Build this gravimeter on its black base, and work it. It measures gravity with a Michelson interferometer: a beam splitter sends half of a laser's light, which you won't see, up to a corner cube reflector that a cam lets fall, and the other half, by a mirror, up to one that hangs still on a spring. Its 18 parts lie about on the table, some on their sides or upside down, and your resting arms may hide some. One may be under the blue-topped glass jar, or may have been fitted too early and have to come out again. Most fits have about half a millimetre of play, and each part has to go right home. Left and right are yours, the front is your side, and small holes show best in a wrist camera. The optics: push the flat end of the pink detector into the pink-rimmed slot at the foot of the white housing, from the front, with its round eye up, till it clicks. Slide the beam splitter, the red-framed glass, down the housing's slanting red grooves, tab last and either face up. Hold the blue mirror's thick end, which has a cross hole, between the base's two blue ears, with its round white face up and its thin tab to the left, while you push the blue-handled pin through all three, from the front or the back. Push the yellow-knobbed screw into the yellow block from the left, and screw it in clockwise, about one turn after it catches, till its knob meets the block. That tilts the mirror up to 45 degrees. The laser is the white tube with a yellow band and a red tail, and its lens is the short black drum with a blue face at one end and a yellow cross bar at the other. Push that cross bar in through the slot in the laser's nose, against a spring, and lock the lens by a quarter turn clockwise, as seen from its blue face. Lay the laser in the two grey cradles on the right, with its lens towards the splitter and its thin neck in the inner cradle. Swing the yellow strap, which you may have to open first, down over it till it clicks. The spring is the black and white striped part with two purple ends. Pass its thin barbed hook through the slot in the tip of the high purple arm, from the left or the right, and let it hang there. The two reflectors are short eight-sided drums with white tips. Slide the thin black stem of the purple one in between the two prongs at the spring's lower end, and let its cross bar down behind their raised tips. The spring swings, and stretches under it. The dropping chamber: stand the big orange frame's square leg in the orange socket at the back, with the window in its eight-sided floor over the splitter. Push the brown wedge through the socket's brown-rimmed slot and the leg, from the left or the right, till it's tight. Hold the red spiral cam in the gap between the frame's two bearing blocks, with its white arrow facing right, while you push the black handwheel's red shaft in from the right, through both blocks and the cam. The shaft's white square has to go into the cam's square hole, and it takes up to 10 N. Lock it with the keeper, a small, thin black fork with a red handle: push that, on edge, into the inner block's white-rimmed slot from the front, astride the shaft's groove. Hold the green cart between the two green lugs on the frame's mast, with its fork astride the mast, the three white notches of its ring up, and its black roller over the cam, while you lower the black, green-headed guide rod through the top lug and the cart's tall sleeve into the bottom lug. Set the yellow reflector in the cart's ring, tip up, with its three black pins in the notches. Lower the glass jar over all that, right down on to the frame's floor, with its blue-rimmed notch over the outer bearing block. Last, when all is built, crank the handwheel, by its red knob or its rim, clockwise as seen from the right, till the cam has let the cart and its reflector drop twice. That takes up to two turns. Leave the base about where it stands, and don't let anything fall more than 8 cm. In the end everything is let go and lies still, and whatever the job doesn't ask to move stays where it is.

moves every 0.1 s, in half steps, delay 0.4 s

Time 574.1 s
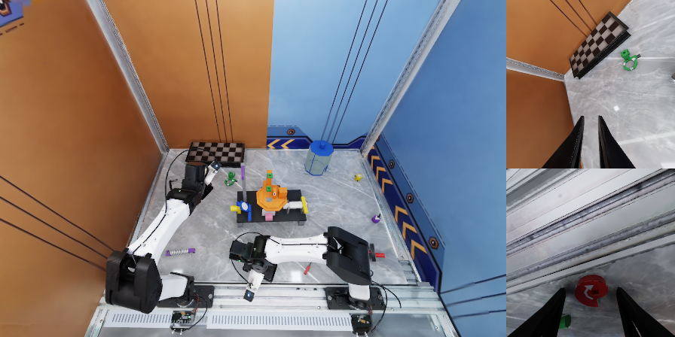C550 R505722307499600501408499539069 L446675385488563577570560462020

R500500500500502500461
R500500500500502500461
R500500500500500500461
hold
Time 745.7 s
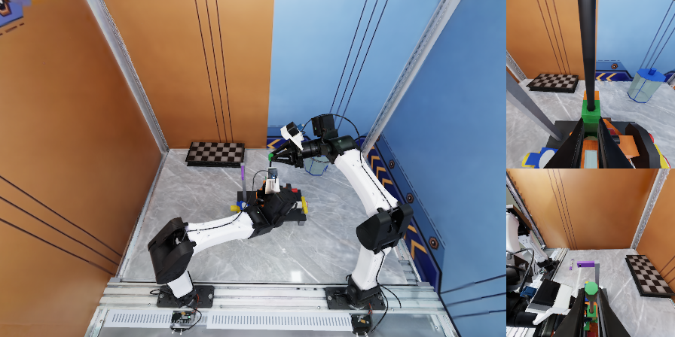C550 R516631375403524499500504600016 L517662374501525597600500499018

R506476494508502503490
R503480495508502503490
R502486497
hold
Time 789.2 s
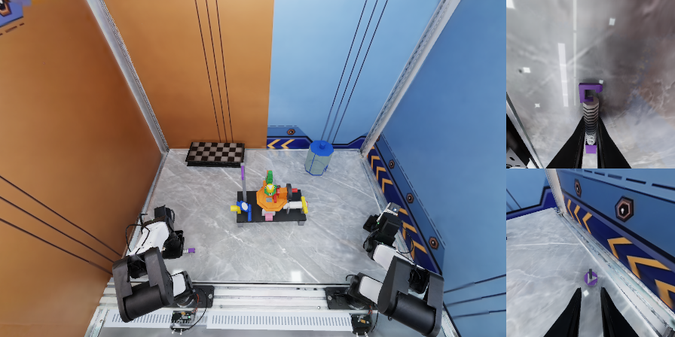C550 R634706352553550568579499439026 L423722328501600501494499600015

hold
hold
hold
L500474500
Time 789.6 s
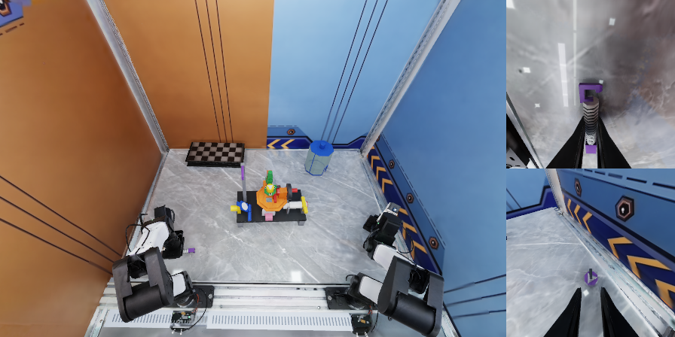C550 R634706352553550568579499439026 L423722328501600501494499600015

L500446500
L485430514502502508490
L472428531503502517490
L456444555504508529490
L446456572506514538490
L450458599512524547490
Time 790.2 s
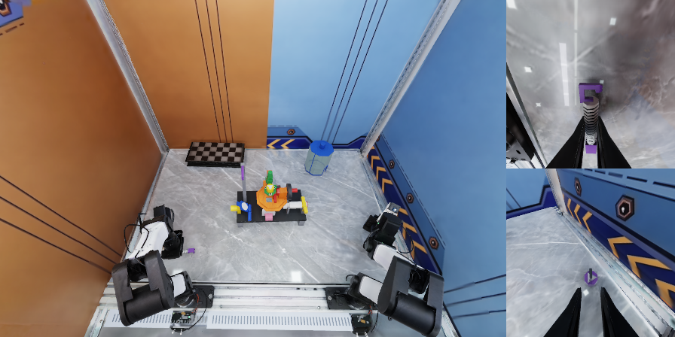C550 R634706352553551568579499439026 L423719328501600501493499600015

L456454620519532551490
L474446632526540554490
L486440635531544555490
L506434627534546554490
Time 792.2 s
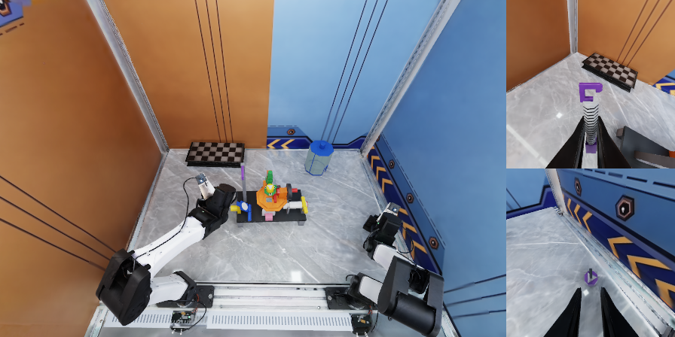C550 R634706352553551568579499439026 L458675374468539586590485540015

L556422468541512518490
L533462498525500517490
L522494522513492516490
L529498525508492510490
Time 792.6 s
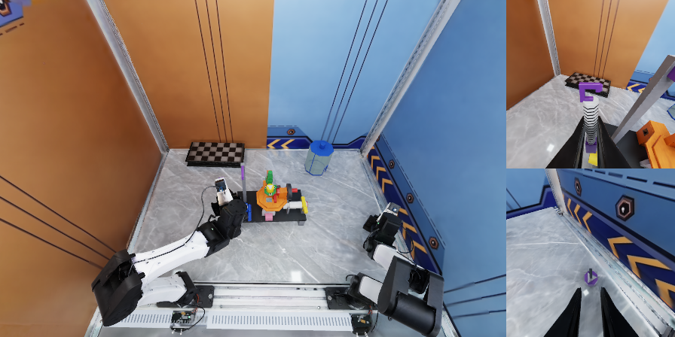C550 R634706352553551568579499439026 L475663367482514597598492520015

L544486517507498500490
L537470510510500492490
L524460507512500486490
L514468505511500488490
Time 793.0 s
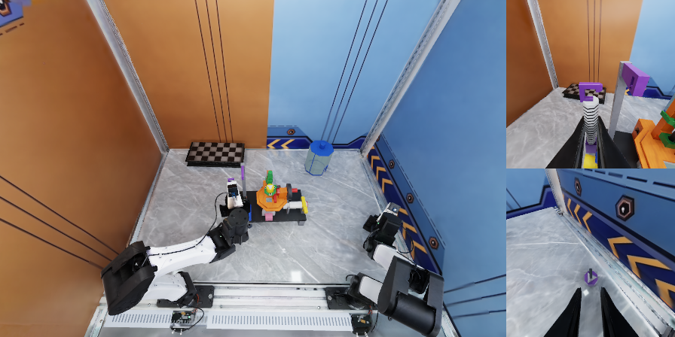C550 R634706352553551568579499439026 L482662366483503599599503517015

L511472505509500490490
L511474505508502491490
L512476503508502491490
L511478502506502492490
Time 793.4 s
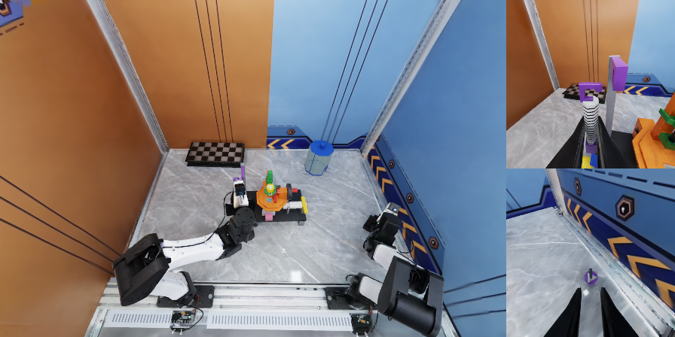C550 R634706352553551568579499439026 L485662367481502598598506518015

L509486501504502493490
L506492502
hold
hold
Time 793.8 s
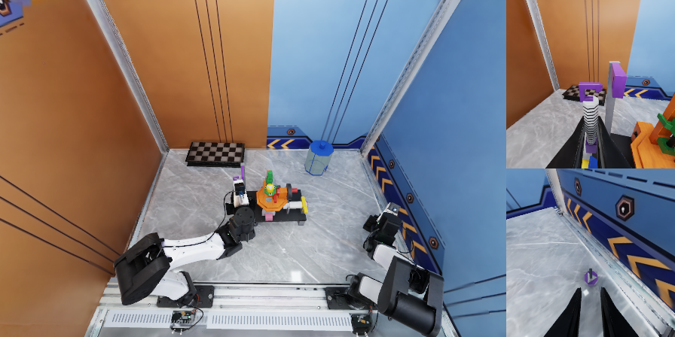C550 R634706352553551568579499439026 L485660367481501598598503519015

hold
hold
L498502503501500503490
L495504504501498506490
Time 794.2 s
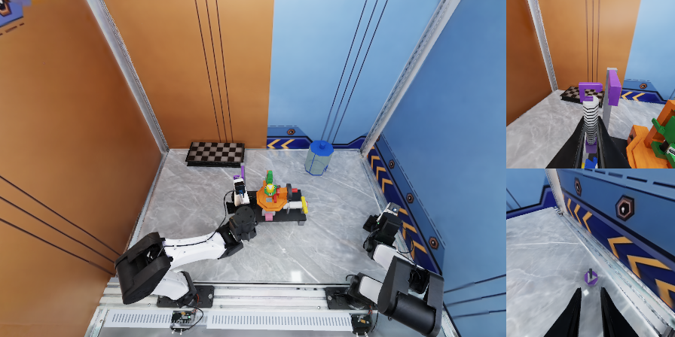C550 R634706352553551568579499439026 L486659368481499598598501519015

L495504504
L496506502
L494506501
L494506501
L494508501
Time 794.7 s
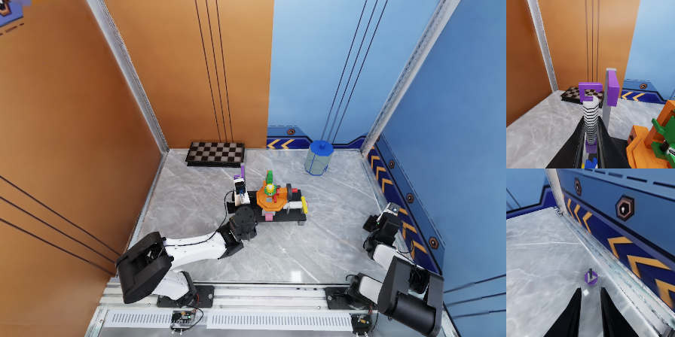C550 R634706352553551568579499439026 L486659368481499598598501519015

L496508499
L496508499
L496508499
L497508501
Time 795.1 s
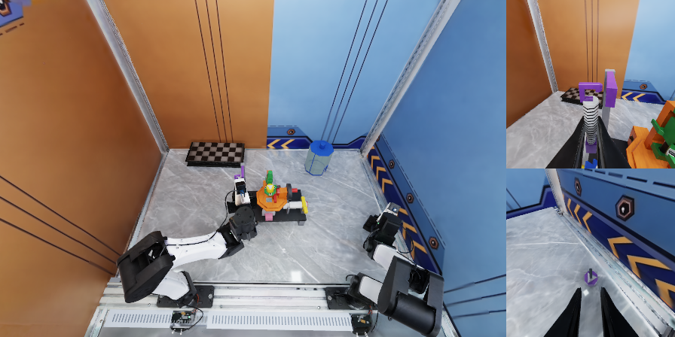C550 R634706352553551568579499439026 L486658368481498598598502519015

L497504501
hold
hold
hold
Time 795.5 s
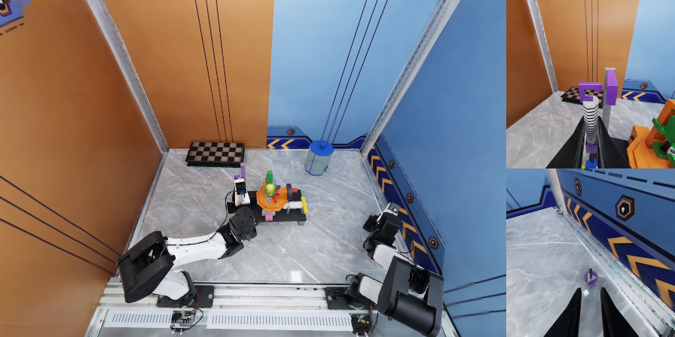C550 R634706352553551568579499439026 L486659368481498598598503519015

hold
L504500501
L512500501502502501490
L512500501
L513498499
L511494498
L512492493
L511492491
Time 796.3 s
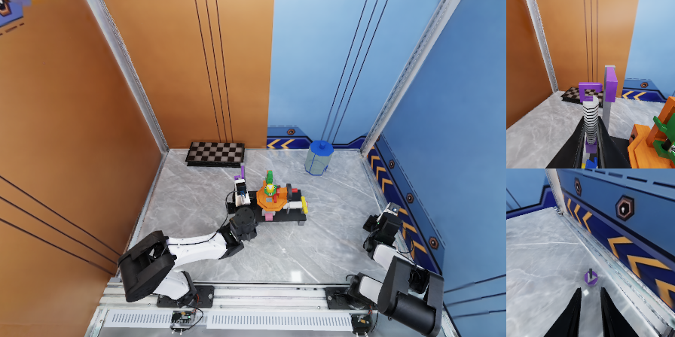C550 R634706352553551568579499439026 L487660368481498598598504519015

L511492488
L511492483
L511494488502504497490
L508494491501508498490
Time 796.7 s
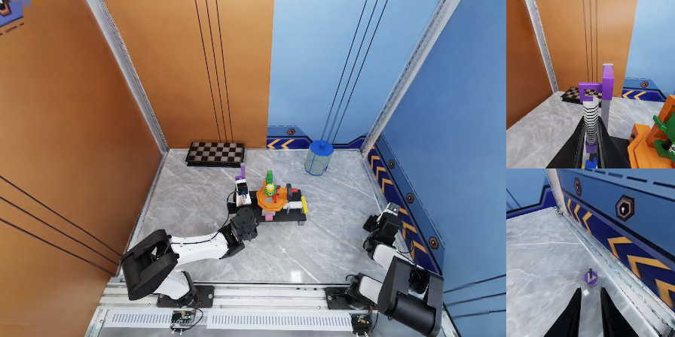C550 R634706352553551568579499439026 L487660368481498598598504519015

L511494495501514498490
L514494497501520498490
L517492500501524498490
L525490502501530498490
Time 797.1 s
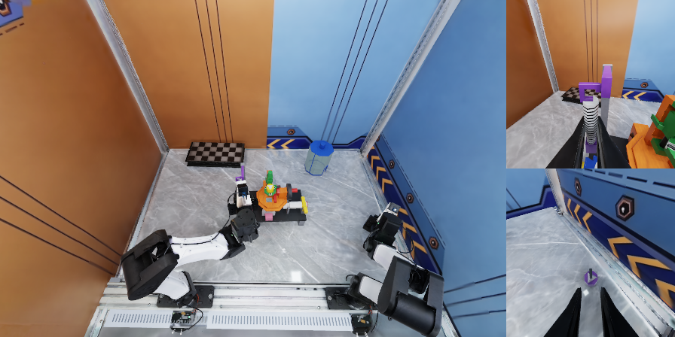C550 R634706352553551568579499439026 L487660367481498598598504519015

L527490506501528498490
L530492506501528498490
L534492504500524500490
L536494500500522500490
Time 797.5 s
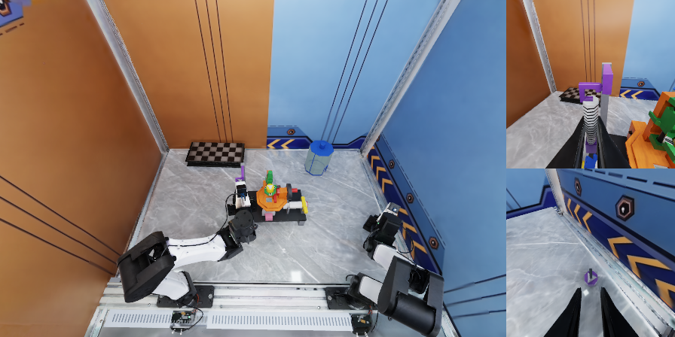C550 R634706352553551568579499439026 L487660367485498599599504515015

L537494499499520502490
L539494500501520503490
L538494501501520503490
L536494500501518503490
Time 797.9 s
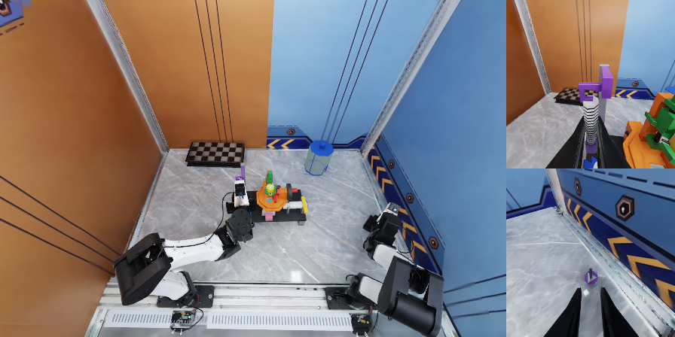C550 R634706352553551568579499439026 L488660368490498599599502510015

L536494500501518503490
L536494500501520503490
L535494502501518503490
L535494502501518503490
L533494501501518503490
L533494501501518503490
L524496504501514503490
L514496505501510503490
L508498503501508503490
L504498501501508503490
L504498501499508502490
L497500501499506502490
L493500500500502500490
L490500501
L486498500502488501490
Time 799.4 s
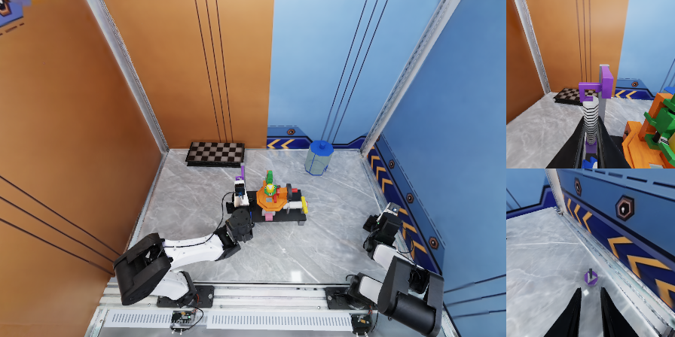C550 R634706352553551568579499439026 L488660368491498600600501509015

L481496499501478503490
L481496499501478503490
L481496499499480502490
L483490496501486498490
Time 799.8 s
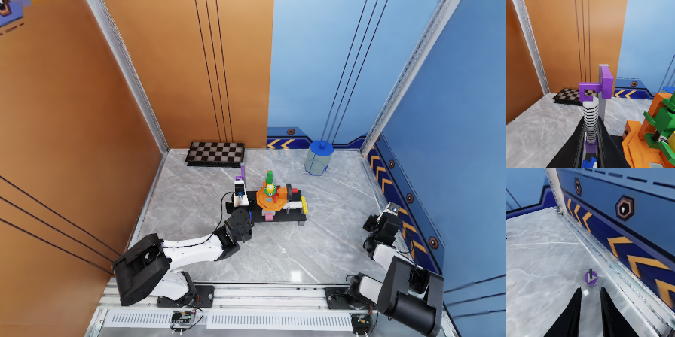C550 R634706352553551568579499439026 L488660368492498600600502508015

L485486497502488494490
L487488498502490494490
L487488498502490494490
L489490498503492495490
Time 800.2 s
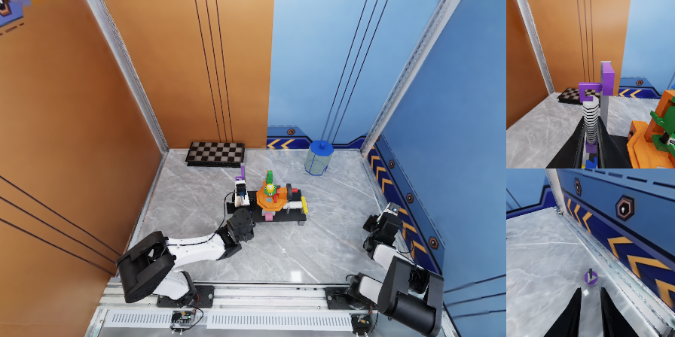C550 R634706352553551568579499439026 L487661368487498599599505513015

L492494497502494497490
L494494498
L498496499
hold
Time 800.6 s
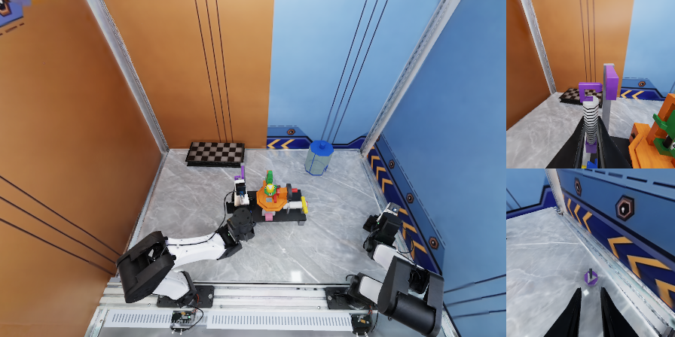C550 R634706352553551568579499439026 L486660368484498599599505516015

hold
hold
hold
hold
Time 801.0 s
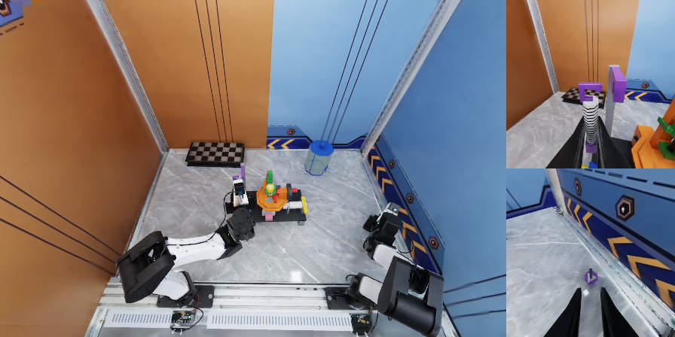C550 R634706352553551568579499439026 L485660368481497598598503519015

hold
L506500499500504500490
L511500498500506500490
L514500497498508499490
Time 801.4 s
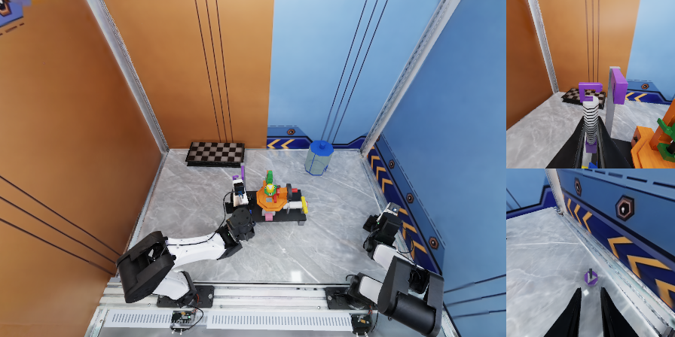C550 R634706352553551568579499439026 L485659368481497598598503519015

L517500497498508499490
L516502498497510501490
L516502498497510501490
L513502499499510502490
L509500497500508500490
L507498497501506498490
L505498496
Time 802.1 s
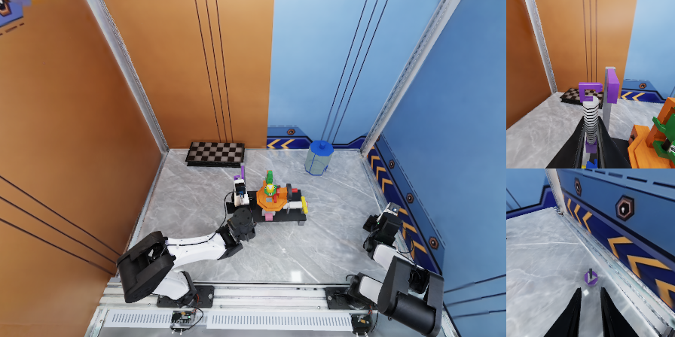C550 R634706352553551568579499439026 L486659368483497599599503517015

L504498498
L504498498
hold
hold
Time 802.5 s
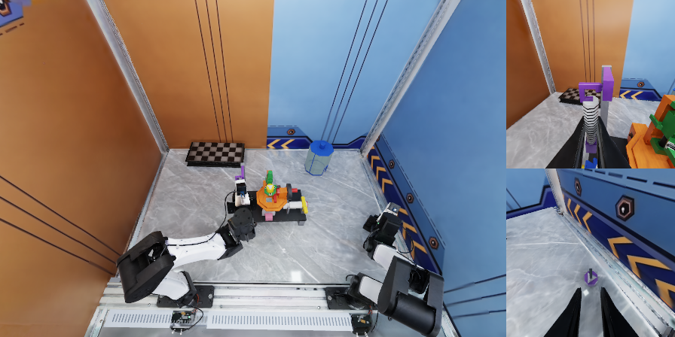C550 R634706352553551568579499439026 L487660368485498599599504515015

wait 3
L501504498
L501506498
L500506500
L497504501
L494504501
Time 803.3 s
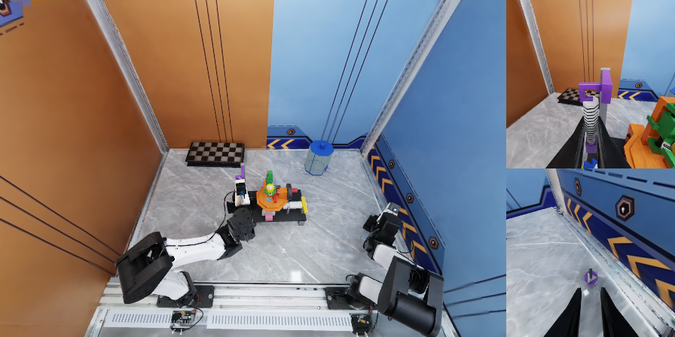C550 R634706352553551568579499439026 L488659368486497599599503514015

L494504501
L494504501
L494502501
L494502501
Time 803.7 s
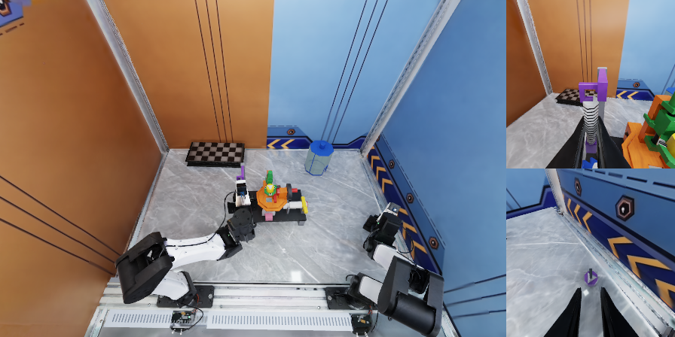C550 R634706352553551568579499439026 L488659367488497599599503512015

L494502501
L497502501
hold
L499502502499502502490
L501502506499506502490
L505502503499510502490
L509502504499514502490
L511502505499514502490
L514502505499514502490
L517502504499512502490
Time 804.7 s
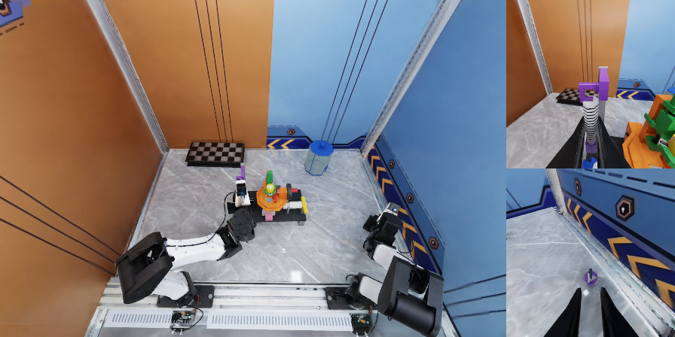C550 R634706352553551568579499439026 L488659367488497599599503512015

L517502504498512503490
L518504502498512503490
L521504502498510503490
L519504501499510504490
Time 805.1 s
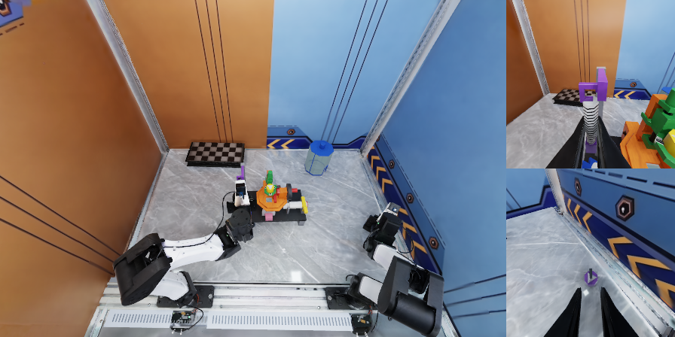C550 R634706352553551568579499439026 L489659368492497600600502508015

L518504502498510506490
L516504501498508506490
L516504501498508506490
L516504501499508504490
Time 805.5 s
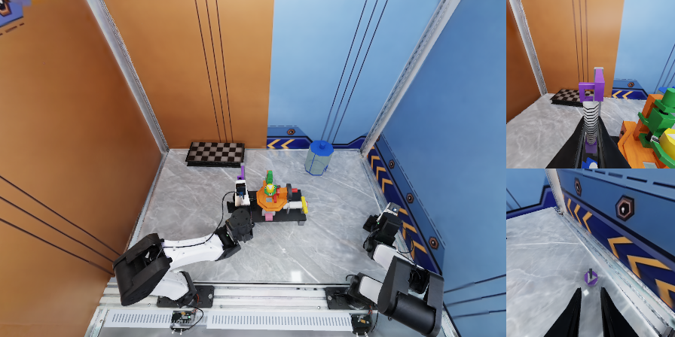C550 R634706352553551568579499439026 L490659368494497600600501506015

L515504503499508504490
L513504502499508504490
L511504502499506504490
L506504502
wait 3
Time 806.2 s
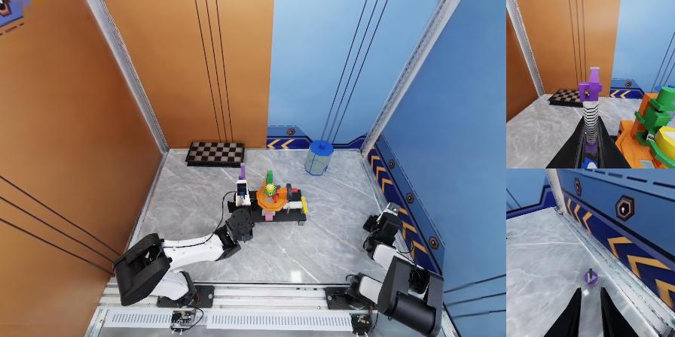C550 R634706352553551568579499439026 L491659368497497600600502503015

hold
R507500514504498498508 L496504502
R514500526505496496508 L494508501
R518506531505494496500 L494508501497500501514
R518504531504494498500 L494508501497500501514
R519500530505496496500 L496506502498500499512
